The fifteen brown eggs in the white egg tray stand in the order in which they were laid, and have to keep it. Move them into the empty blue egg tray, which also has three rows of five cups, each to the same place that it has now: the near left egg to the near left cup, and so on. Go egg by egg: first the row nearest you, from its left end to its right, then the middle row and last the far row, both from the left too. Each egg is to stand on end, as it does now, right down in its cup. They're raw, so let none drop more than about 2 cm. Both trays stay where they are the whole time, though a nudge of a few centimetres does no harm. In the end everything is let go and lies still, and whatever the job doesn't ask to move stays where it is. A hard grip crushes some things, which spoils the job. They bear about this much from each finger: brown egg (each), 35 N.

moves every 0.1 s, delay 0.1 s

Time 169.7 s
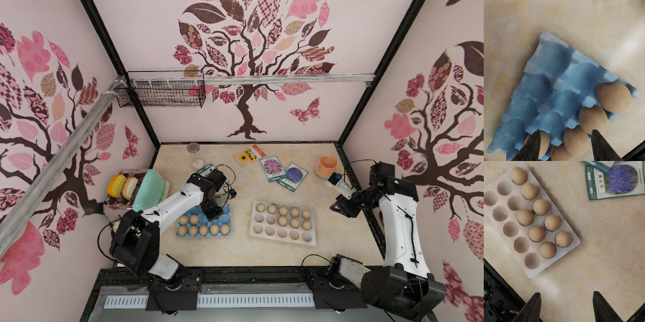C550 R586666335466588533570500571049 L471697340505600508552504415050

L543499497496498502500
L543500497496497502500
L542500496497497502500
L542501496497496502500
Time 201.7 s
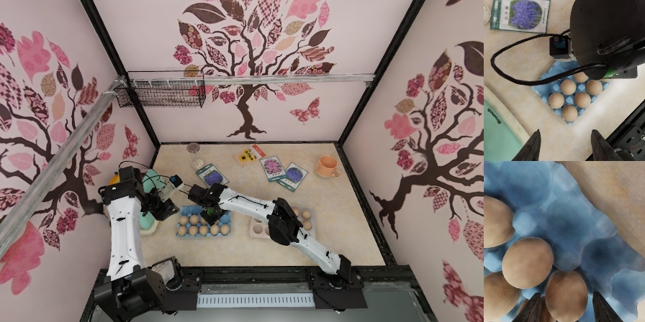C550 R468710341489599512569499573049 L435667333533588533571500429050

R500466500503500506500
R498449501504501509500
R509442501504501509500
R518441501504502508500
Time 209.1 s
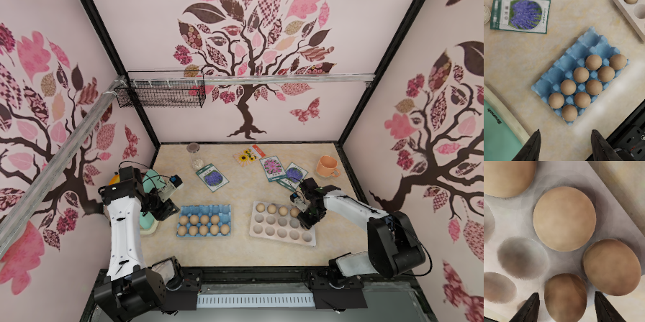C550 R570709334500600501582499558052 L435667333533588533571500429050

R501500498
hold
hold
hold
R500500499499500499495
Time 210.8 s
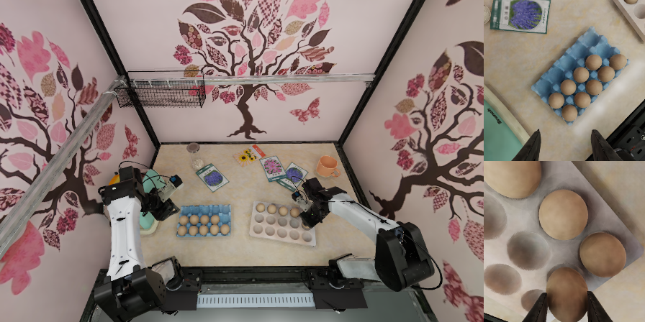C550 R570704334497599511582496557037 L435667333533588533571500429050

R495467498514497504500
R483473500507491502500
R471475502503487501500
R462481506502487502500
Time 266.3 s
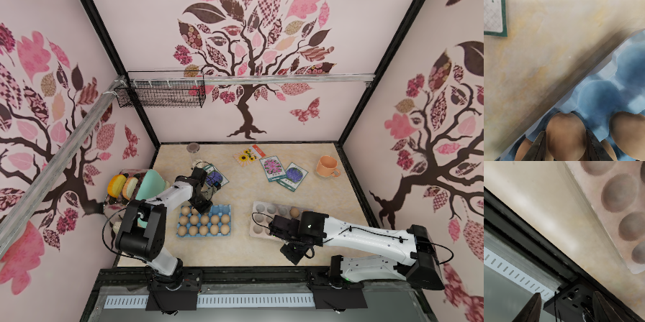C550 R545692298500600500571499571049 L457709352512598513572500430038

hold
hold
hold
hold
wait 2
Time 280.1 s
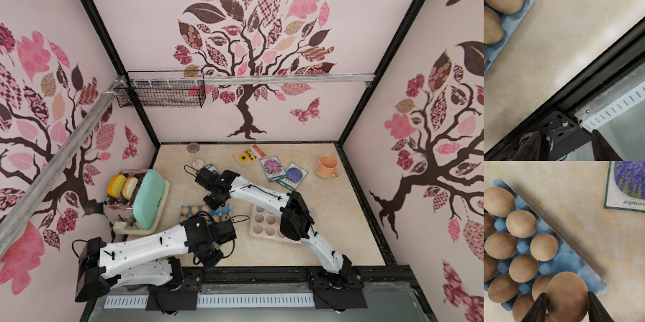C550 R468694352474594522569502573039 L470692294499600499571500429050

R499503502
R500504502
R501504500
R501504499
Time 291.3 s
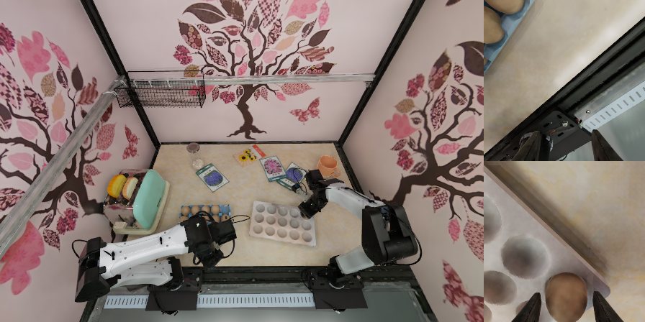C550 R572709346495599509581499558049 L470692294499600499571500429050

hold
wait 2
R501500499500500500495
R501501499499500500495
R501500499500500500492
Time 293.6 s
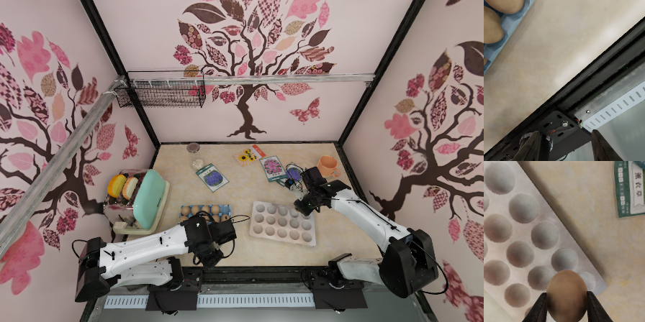C550 R557691346485596525570492571037 L470692294499600499571500429050

R456496505492500498500
R456496504492500497500
R457497503493501497500
R458498502494502497500
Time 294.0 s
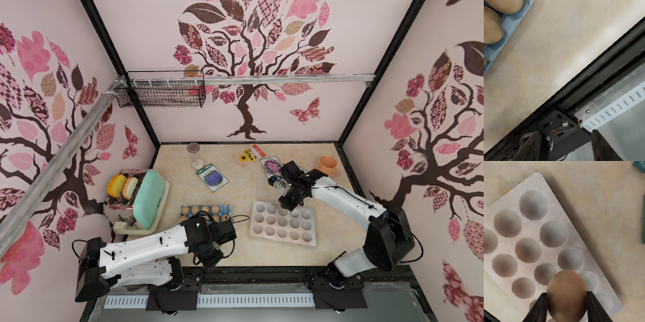C550 R543690348486598517567497574037 L470692294499600499571500429050

R458499502494503497500
R458499501495504496500
R458499502496504496500
R458500501496505496500
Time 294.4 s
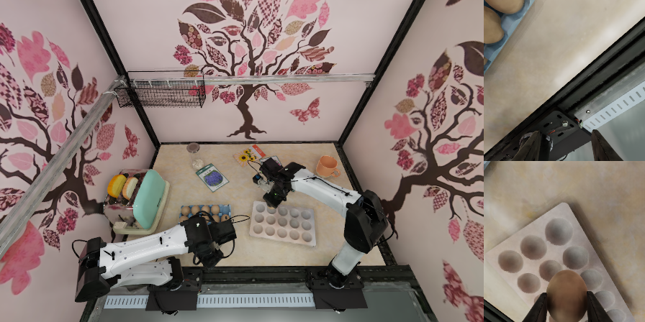C550 R529690350489599511566499575037 L470692294499600499571500429050

R459500500497505497500
R459500500497506497500
R459501499498506497500
R458501500499506498500
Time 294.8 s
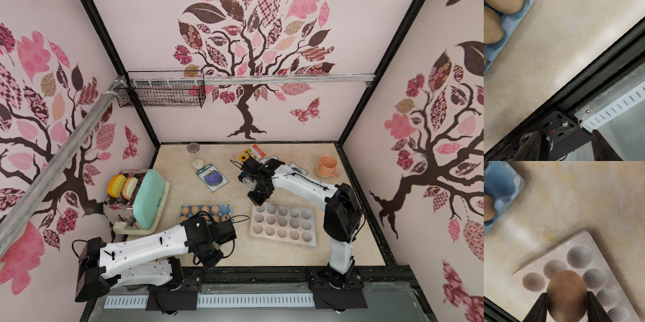C550 R514690351491599508567500574037 L470692294499600499571500429050

R459502500499507498500
R459502500500507499500
R459502500500507500500
R460503498501506500500
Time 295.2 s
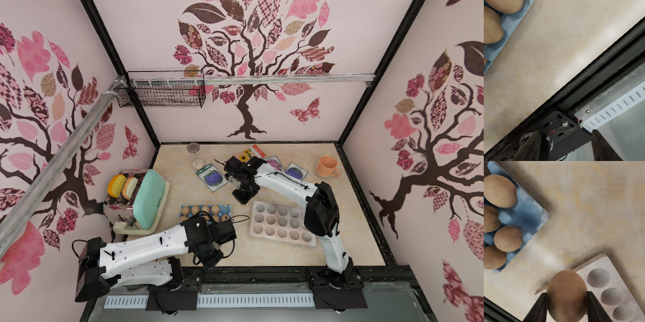C550 R499690352491599508570501572037 L470692294499600499571500429050

R473503498501505500500
R476504498501502500500
R479504499502501501500
R475503501503500502500
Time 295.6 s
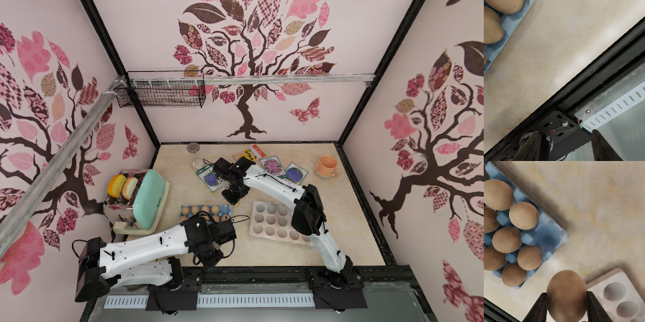C550 R490689352489599509571501570037 L470692294499600499571500429050

R480505499503499502500
R482507499
R485510500
R484511502
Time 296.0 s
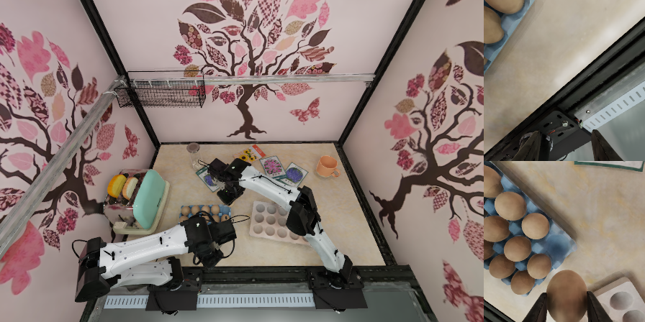C550 R485690352487599510570502571037 L470692294499600499571500429050

R486512501501500500500
R486510500
R487509499
R487508499502499501500
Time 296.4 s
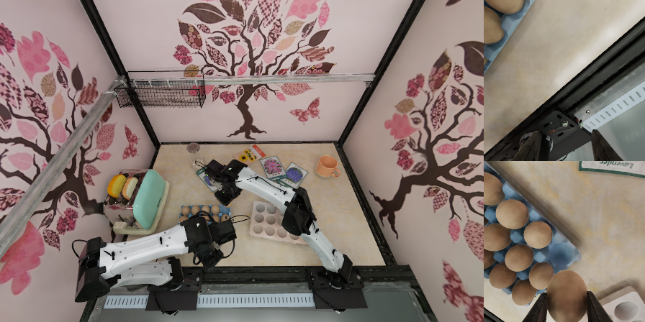C550 R482692353487599511570502572037 L470692294499600499571500429050

R489508498
R491507499
R492507500
R492507500
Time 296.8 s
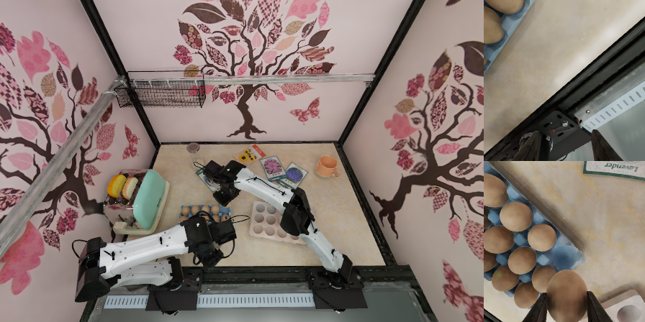C550 R481693353486598511569502572037 L470692294499600499571500429050

R493507500
R493507500
R494506500
R496505500
R498502500
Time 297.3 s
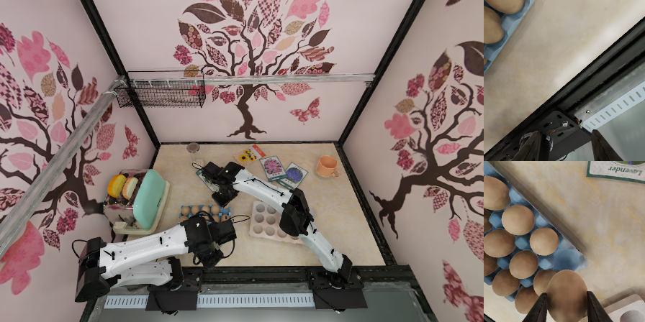C550 R479694353486598512569501573037 L470692294499600499571500429050

R500500501
hold
hold
hold
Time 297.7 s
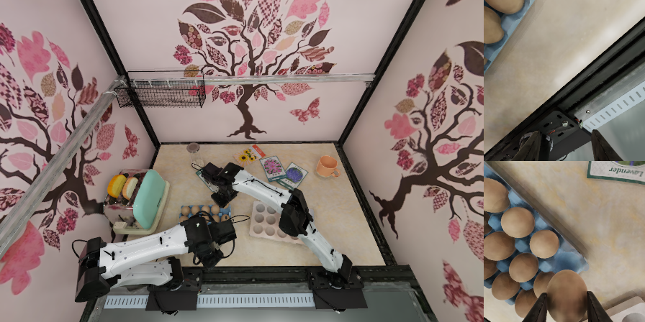C550 R478695353486598512569501572037 L470692294499600499571500429050

hold
R501508500498500498500
R501516500498500496500
R501523500497500495500
R502525500497500495500
R502519499497500496500
R501513500498500497500
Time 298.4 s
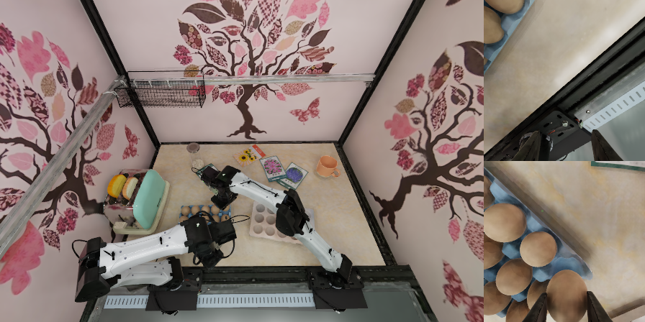C550 R479702353490599509569500572037 L470692294499600499571500429050

R500510500
R500509501498500498500
R500509500
R500509500
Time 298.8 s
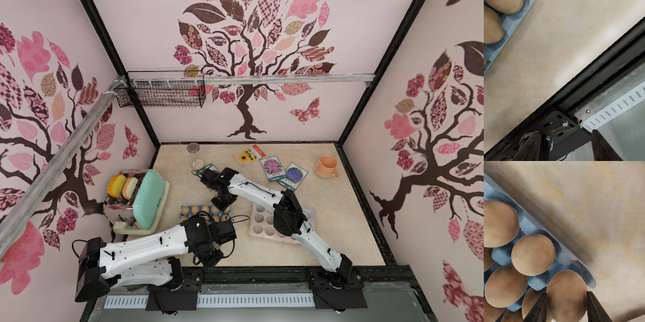C550 R478706353492599508569499572037 L470692294499600499571500429050

R502508499498500498500
R502508500
R502508499
R502505499
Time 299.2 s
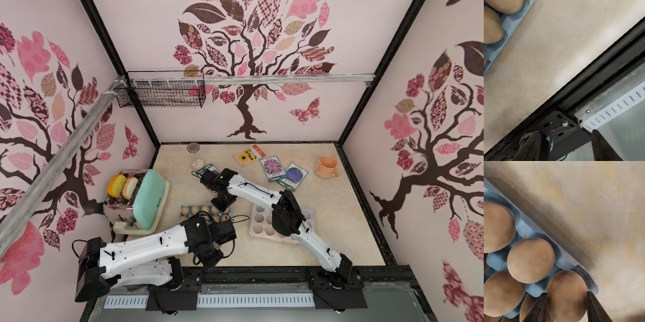C550 R478708353493599508569499572037 L470692294499600499571500429050

hold
hold
hold
R501501500499500499514
R501500500499500499512
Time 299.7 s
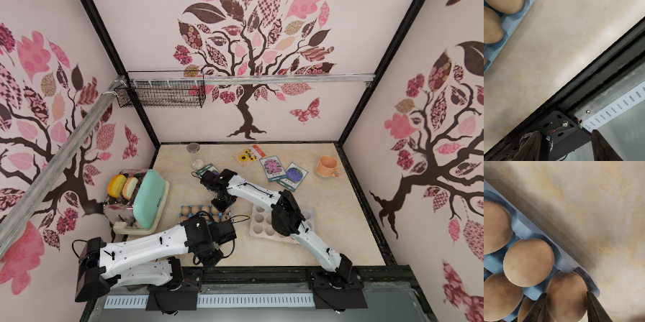C550 R478709353494600507569499572039 L470692294499600499571500429050

R501500500499500499508
R502501499
R503495498500500500500
R501488499501500502500
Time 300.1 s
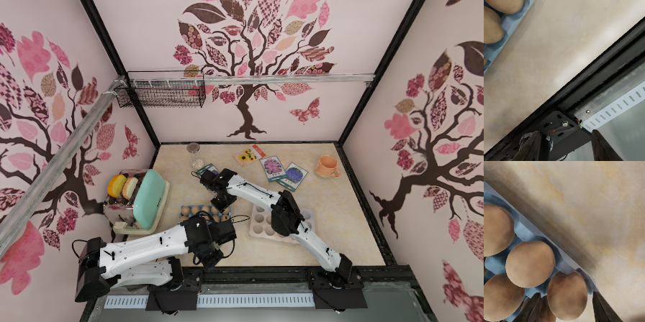C550 R478708353493600507569499572049 L470692294499600499571500429050

R501475499502500504500
R501461500504500506500
R508449502504501508500
R514441504505503508500
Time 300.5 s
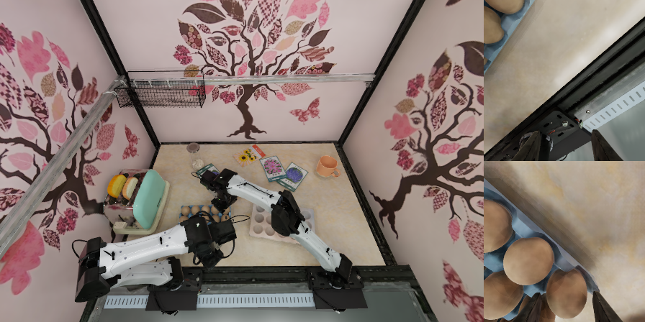C550 R479707353494600507569499572049 L470692294499600499571500429050

R523445505504504507500
R530454508503506505500
R535467509501507502500
R531474509501506502500
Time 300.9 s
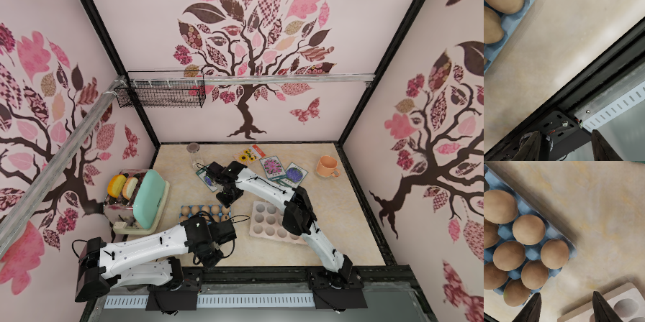C550 R486694353491599509572500570049 L470692294499600499571500429050

R525478507501505502500
R516481503501503502500
R512480502502502503500
R512481501502502503500
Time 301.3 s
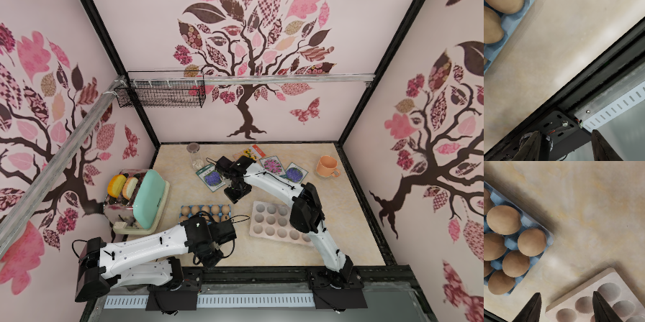C550 R494692356493599509575499566049 L470692294499600499571500429050

R514480501502502503500
R512479503502503504500
R511479503503503504500
R510480502503502504500
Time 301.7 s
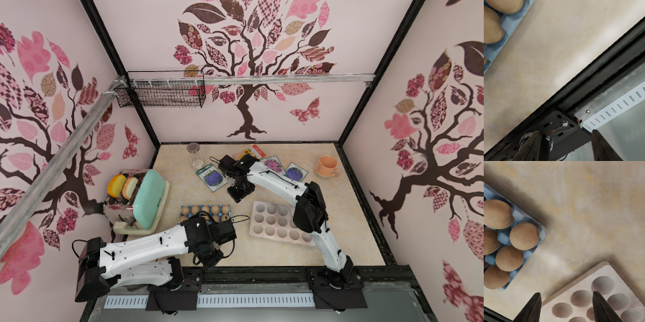C550 R497691356494599508577499564049 L470692294499600499571500429050

R509481502502502503500
R507481503503502504500
R506483503503501504500
R504483501503501504500
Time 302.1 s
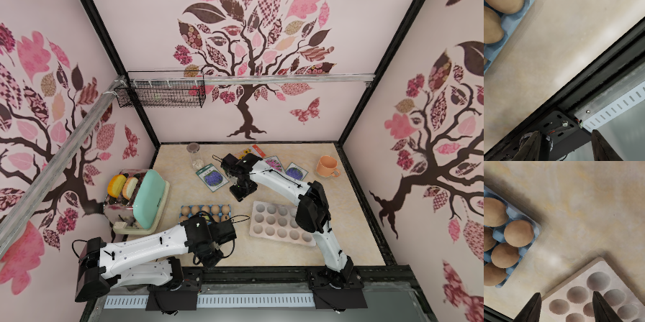C550 R500690356494599508578499563049 L470692294499600499571500429050

R502483501503501504500
R501484501503500504500
R501484501503500504500
R501484501503500504500
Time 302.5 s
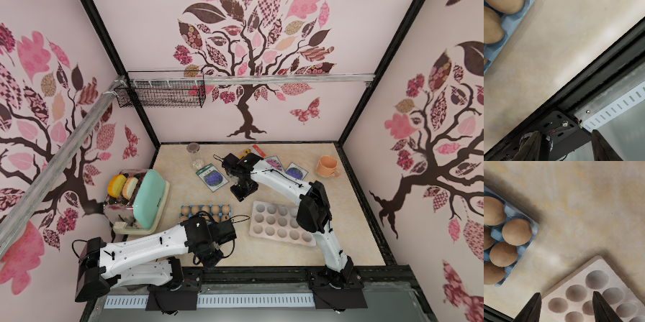C550 R500690356494599508578499563049 L470692294499600499571500429050

R500486501502500503500
R500491501
R500498501
hold
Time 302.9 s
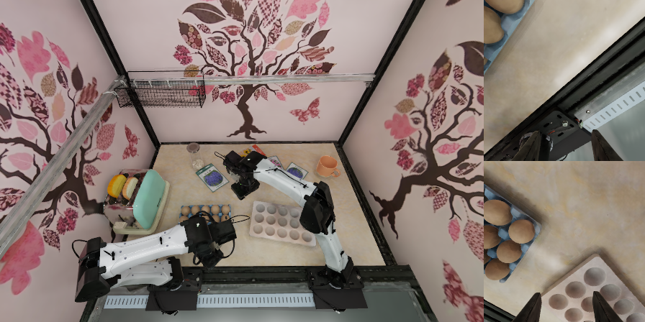C550 R501686357491599511578500562049 L470692294499600499571500429050

hold
hold
hold
hold
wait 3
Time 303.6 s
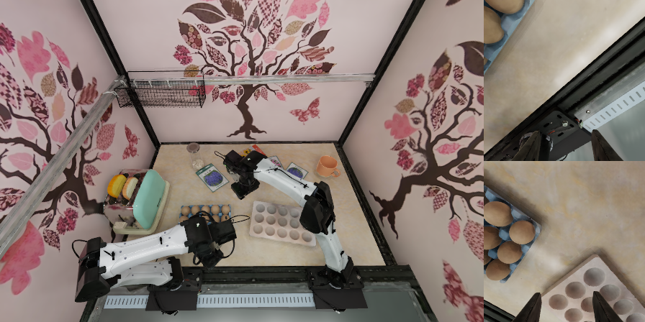C550 R500685357491599511578500562049 L470692294499600499571500429050

R500502499
R500502500
R500502500
R500503500
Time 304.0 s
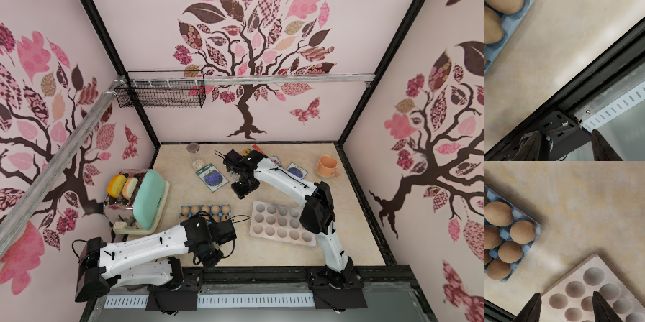C550 R500684357491599511578500562049 L470692294499600499571500429050

done
